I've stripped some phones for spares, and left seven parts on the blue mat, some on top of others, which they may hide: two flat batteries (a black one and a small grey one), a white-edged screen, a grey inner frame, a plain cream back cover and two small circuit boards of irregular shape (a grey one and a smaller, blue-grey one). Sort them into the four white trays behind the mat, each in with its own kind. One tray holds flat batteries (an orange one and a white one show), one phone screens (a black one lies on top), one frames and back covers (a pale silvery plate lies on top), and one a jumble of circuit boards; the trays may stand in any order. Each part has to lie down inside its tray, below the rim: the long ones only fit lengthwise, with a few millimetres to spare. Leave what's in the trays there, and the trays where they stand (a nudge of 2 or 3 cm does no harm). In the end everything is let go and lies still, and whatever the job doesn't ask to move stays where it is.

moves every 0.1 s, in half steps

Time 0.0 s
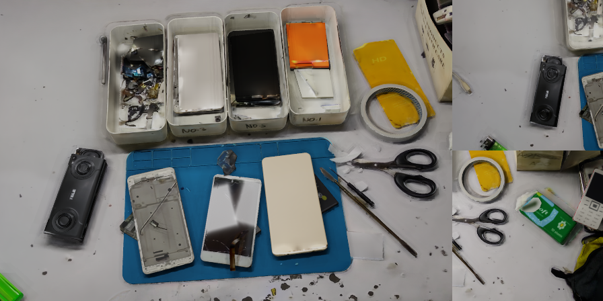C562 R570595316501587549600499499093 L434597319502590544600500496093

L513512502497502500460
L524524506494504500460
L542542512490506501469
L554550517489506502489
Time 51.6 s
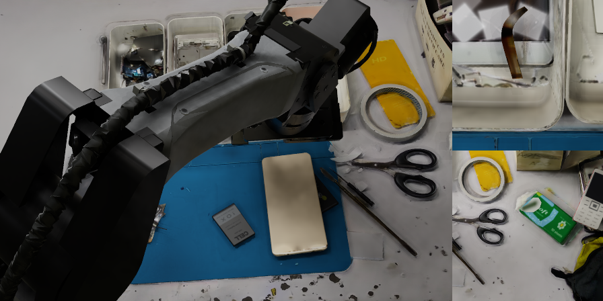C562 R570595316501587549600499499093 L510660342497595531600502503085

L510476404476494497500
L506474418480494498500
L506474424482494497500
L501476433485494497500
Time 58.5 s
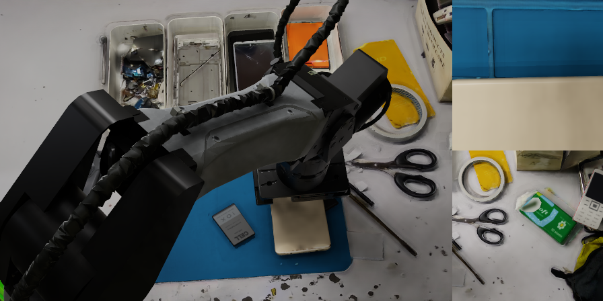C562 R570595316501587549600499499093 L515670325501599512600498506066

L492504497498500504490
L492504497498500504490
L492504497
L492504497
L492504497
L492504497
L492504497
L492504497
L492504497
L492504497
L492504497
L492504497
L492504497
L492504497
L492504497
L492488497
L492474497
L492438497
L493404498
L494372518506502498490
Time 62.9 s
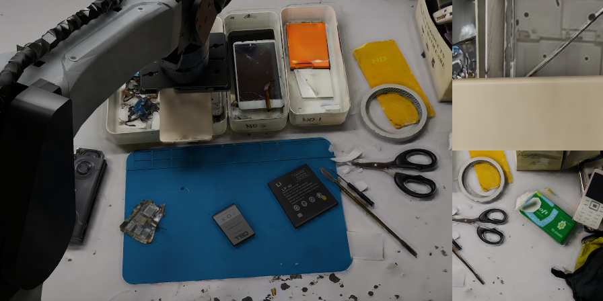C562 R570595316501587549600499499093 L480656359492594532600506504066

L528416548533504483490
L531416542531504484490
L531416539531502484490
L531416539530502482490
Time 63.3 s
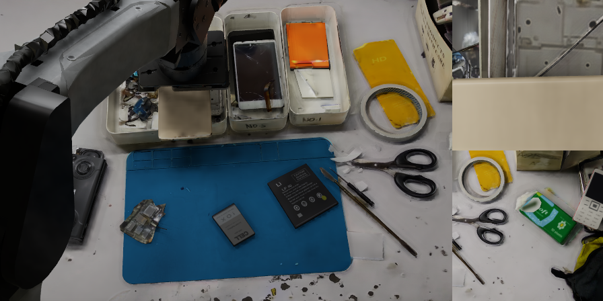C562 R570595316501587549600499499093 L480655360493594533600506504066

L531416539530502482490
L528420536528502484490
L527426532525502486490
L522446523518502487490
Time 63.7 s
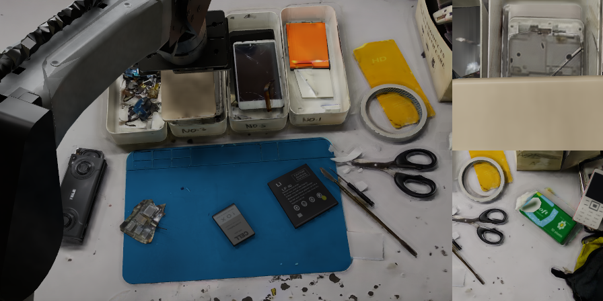C562 R570595316501587549600499499093 L481647364497590543600501504066

L515476514509502492490
L507502502
L502514496
L502514496
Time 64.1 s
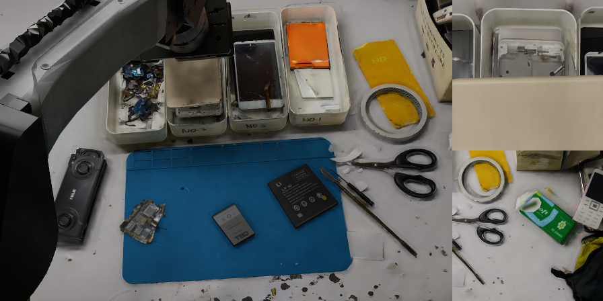C562 R570595316501587549600499499093 L483644366500589546600498504066

L499514496
L499512496
L499512496
L499512496
L499512496
L499512496
L499512496
L500518506
L499526514
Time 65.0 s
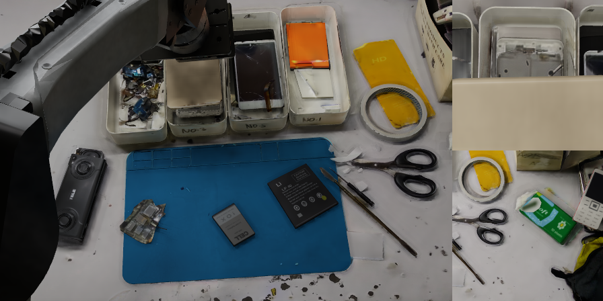C562 R570595316501587549600499499093 L483645365500589546600498504066

L499538535
L500538552
L503518550
L498514544506502498490
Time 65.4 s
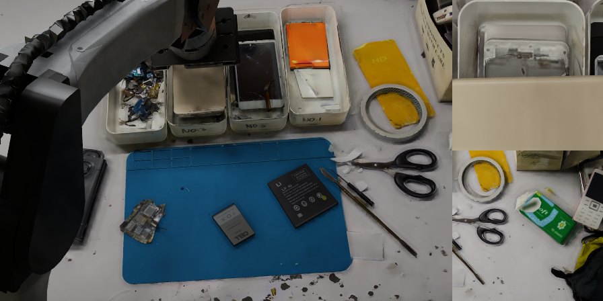C562 R570595316501587549600499499093 L484654369499591542600500503066

L495512534509502498490
L495510531509500498490
L497516524506500498490
L495524515
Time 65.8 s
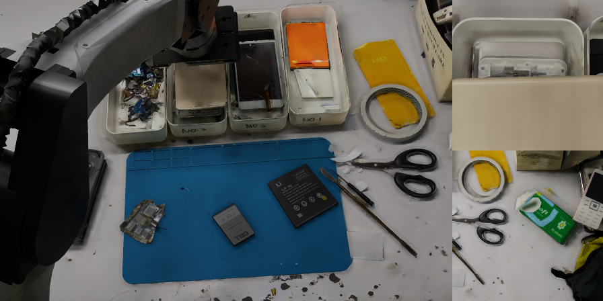C562 R570595316501587549600499499093 L484656372500590544600499503066

L492528509
L490528506
L490524506
L488530505
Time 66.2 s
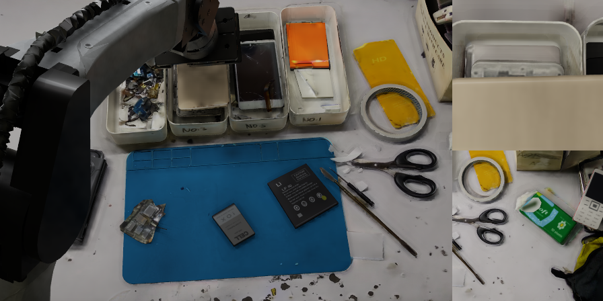C562 R570595316501587549600499499093 L485657373501589545600497502066

L487536503
L487538503
L486538502
L484538500
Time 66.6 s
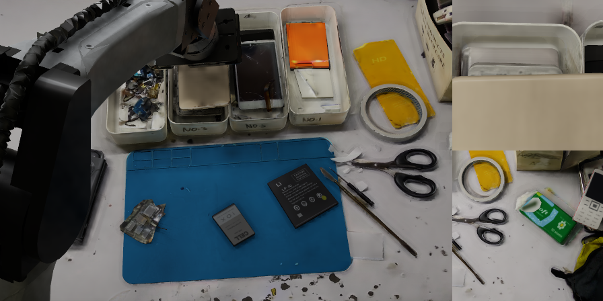C562 R570595316501587549600499499093 L485657373502589546600497502066

L484538500
L484536500497498505490
L486536499497498505514
L486536499497498505512
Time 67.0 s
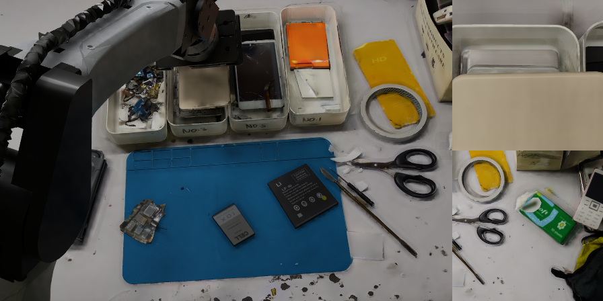C562 R570595316501587549600499499093 L485659373502589546600497502073

L485532497497498505508
L486512502
L490490506
L494484508
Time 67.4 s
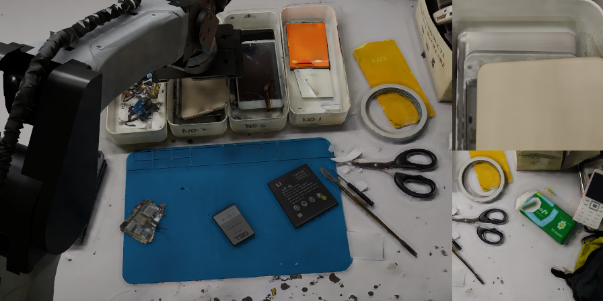C562 R570595316501587549600499499093 L484664372501590544600498502077

L494486505
L494486505
L495486504
L495488504
L495488504
L497488503
L497488503
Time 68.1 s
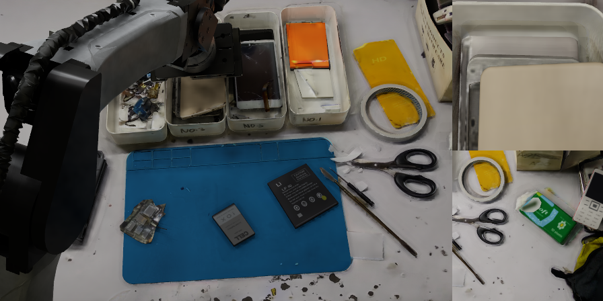C562 R570595316501587549600499499093 L483664373500590544600499503077

L498488501
L498488501
L501490502
L503490500
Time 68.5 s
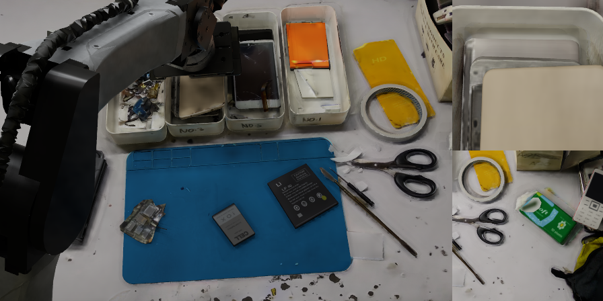C562 R570595316501587549600499499093 L483663373499589545600499503077

L503494500
L503496500
L503498500
L504498499
L503498500
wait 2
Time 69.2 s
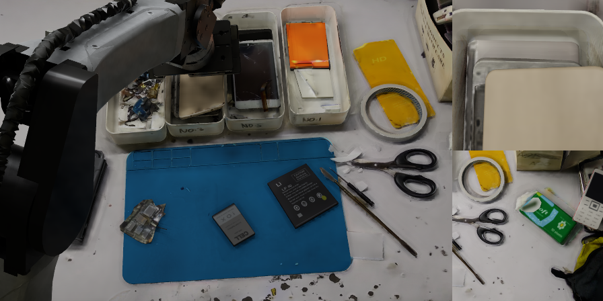C562 R570595316501587549600499499093 L483662373499589545600499503077

hold
L504500499
L504502499
L504502499
L506488498499504498500
L506472498497508500500
L516458476494522500500
L528452455492536499500
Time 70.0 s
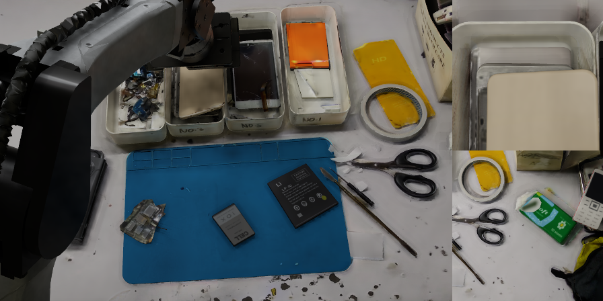C562 R570595316501587549600499499093 L483657373501589545600500499077

L539472429487546500512
L549500410483554502512
L540530421481542503507
L545546414479544503500
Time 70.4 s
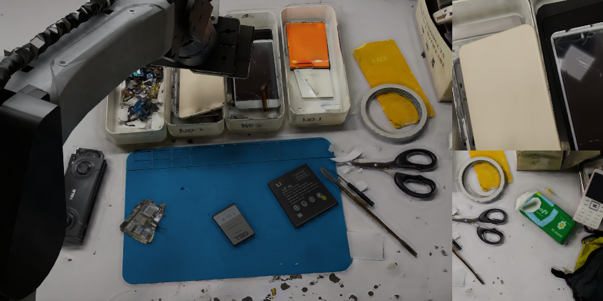C562 R570595316501587549600499499093 L487651364508590543598500479088

L546544413481546503500
L537534426484538503500
L544524425486542502500
L547522423487546500500
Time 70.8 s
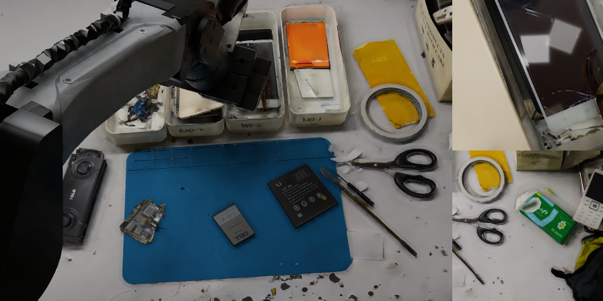C562 R570595316501587549600499499093 L492653355514592536593501462088

L534528429486538502500
L539532419484542503500
L543530415485544505500
L534530426485536505500
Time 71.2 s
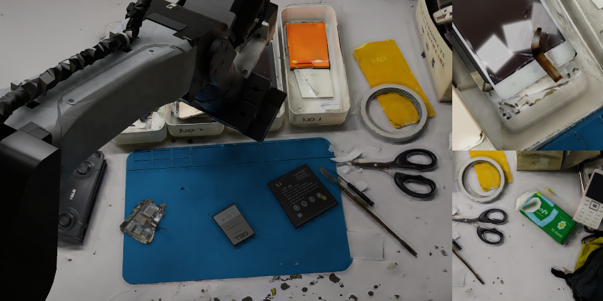C562 R570595316501587549600499499093 L497654346518594530584502445088

L539530416485540505500
L538530412485544505500
L527530424485536505500
L530528424485538505500
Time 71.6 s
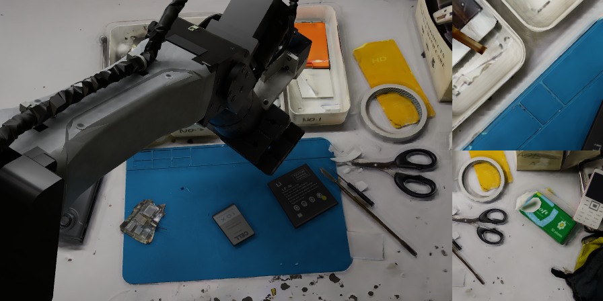C562 R570595316501587549600499499093 L502655336520595525573502431088

L530528427485536505500
L529530423484536506500
L521528435485528505500
L516526442487524503500
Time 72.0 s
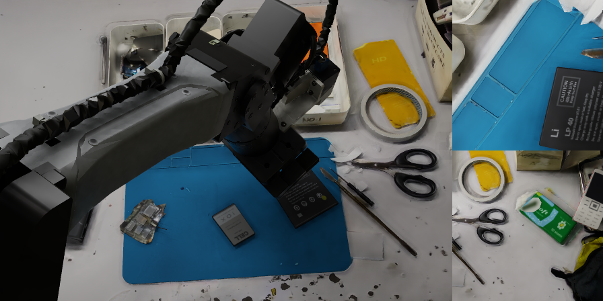C562 R570595316501587549600499499093 L506656330521596520562503421088

L511526446487520503500
L513524447488520505500
L512524450487518503500
L511524451487518503500
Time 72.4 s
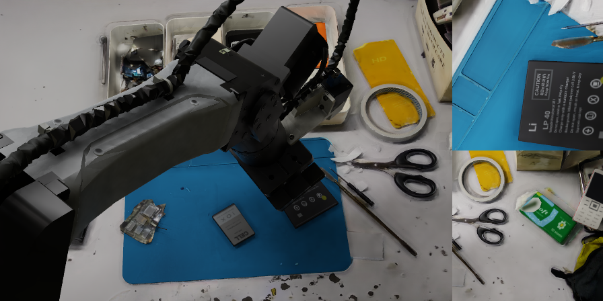C562 R570595316501587549600499499093 L508656326521596518556503417088

L508526454487516503500
L508526454487516503500
L509526452487516503500
L505524456489512502500
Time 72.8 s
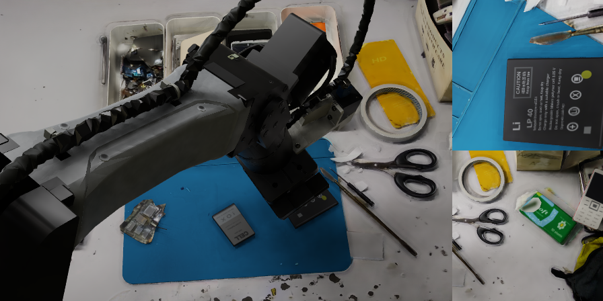C562 R570595316501587549600499499093 L509656324521597516551503414088

L502524462489508502500
L500522466489506502500
L501520470490506501500
L501522470490506501500
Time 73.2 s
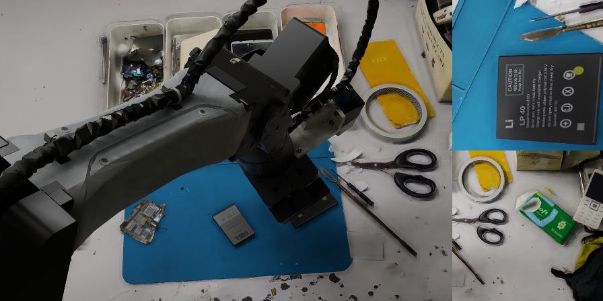C562 R570595316501587549600499499093 L509657322520597515550503413088

L501522473490506501500
L502518477490504501500
L502512487493502501500
L501510492
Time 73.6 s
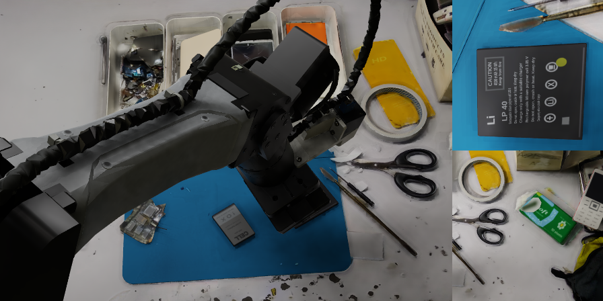C562 R570595316501587549600499499093 L509658320521597512548500412088

L499510496
L497508497
L499508498
L499508498
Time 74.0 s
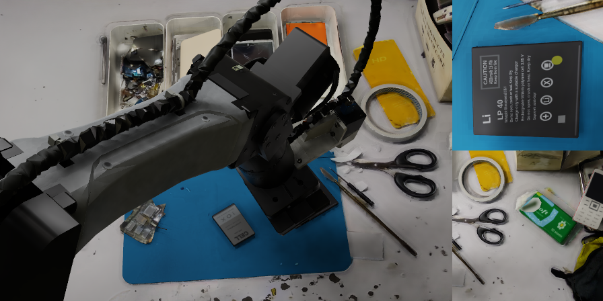C562 R570595316501587549600499499093 L509658319521597511548500412088

L497508500
L498506501
L498504501
hold
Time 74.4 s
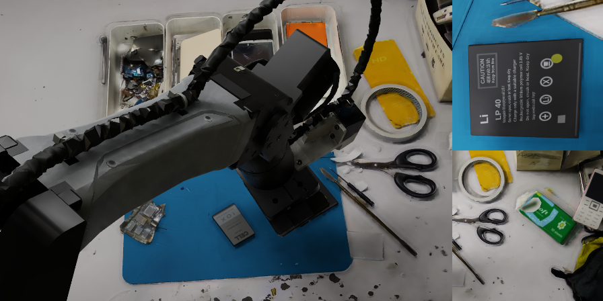C562 R570595316501587549600499499093 L509659319520597510548499412088

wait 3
L507506505
L513512510
L527524519502502499500
L538526528
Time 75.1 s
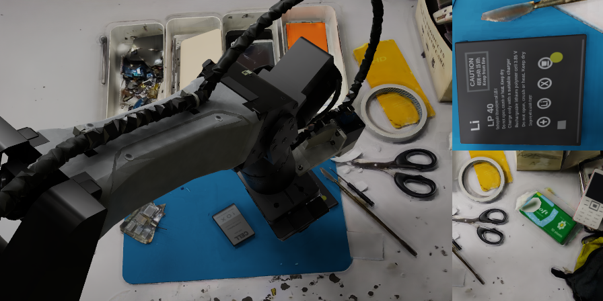C562 R570595316501587549600499499093 L509663319518598507548498412088

L541516533506502495500
L537512531508502493500
L531510526509502492500
L527510522509500492500
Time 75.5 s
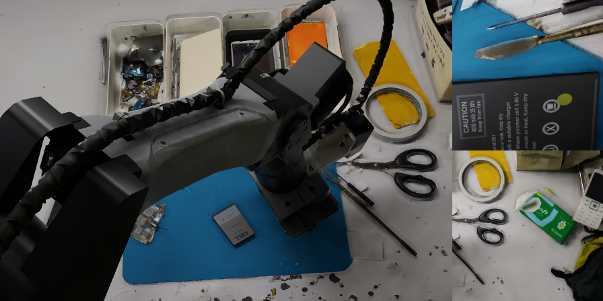C562 R570595316501587549600499499093 L513668321518598507547498412088

L523508520508500493500
L519508516506500495500
L513510512505500496500
L512512511505500496500
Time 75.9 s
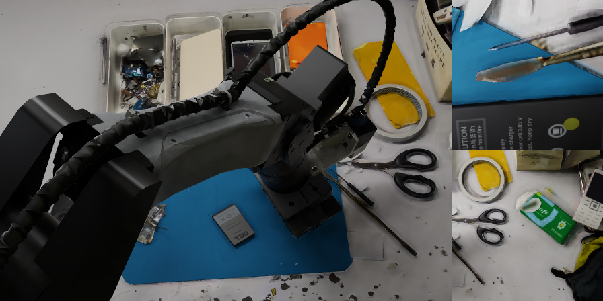C562 R570595316501587549600499499093 L514670322519598508547498412088

L511514509505500496500
L509516508
L507512505
L505508503
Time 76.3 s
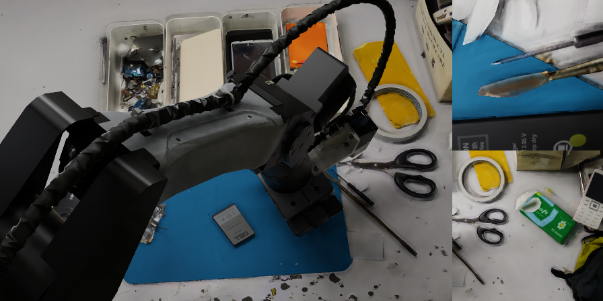C562 R570595316501587549600499499093 L515671323520598509547499412088

L504508502
L503508500
L503508500
L503508500
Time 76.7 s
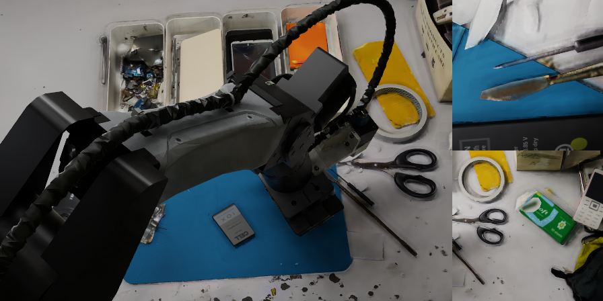C562 R570595316501587549600499499093 L515671323520597510547499412088

L502508499
L500506497
L499506498
L499506498
L497506497
L497506497
L499506498
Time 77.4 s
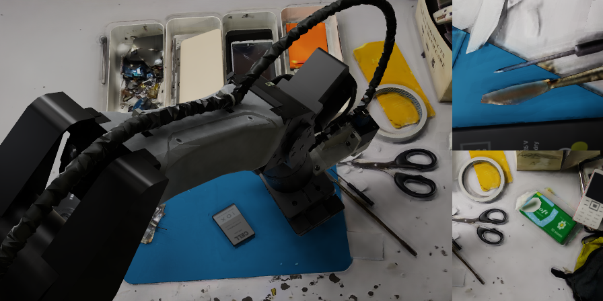C562 R570595316501587549600499499093 L515671324521597510547500411088

L499506498500500500469
L497506497500500500469
L496506495498500501483
L493506495497500503489
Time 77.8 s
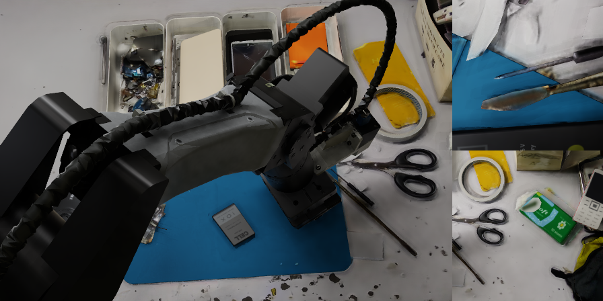C562 R570595316501587549600499499093 L516671324522597511546500411070

L493506495497500503489
L493506495497500503489
L493492495
L493478495
L495440497
L496404498
L503378529505510503490
L516358565514518498490
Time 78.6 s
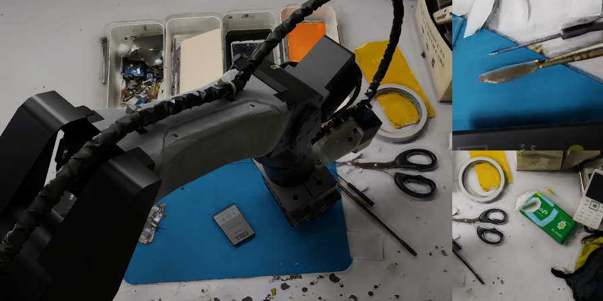C562 R570595316501587549600499499093 L516664324518598507545498411070

L521380590520528499490
L510424597518532503490
L495474586513534510490
L494490582512536511490
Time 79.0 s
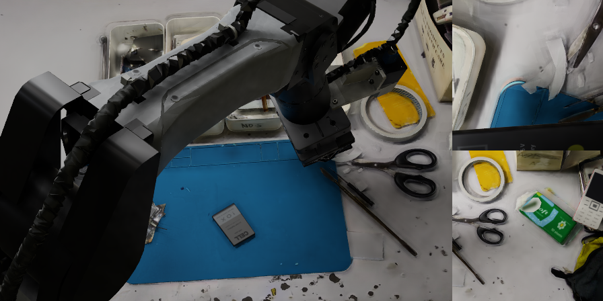C562 R570595316501587549600499499093 L519656338520597512532505405070

L502478585516538507490
L510460592521536503490
L507456570518528500490
L503460558516524500490
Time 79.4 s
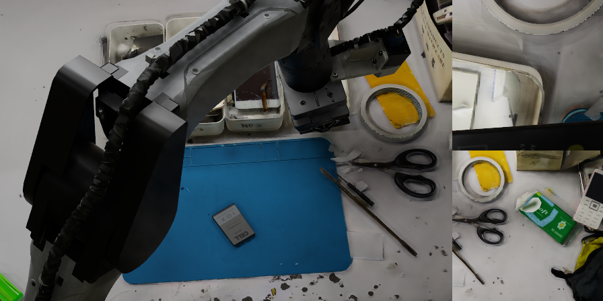C562 R570595316501587549600499499093 L521657349520597514517510402070

L499464548514520501490
L502464551513518500490
L501464547513516500490
L498464541511514498490
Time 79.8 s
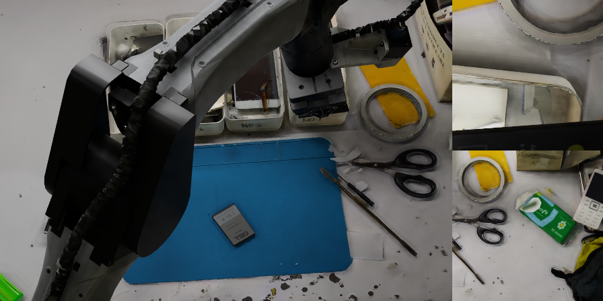C562 R570595316501587549600499499093 L522657355521597515508514401070

L497464534511512498490
L499462533510510497490
L502462533510508497490
L502462533510508497490
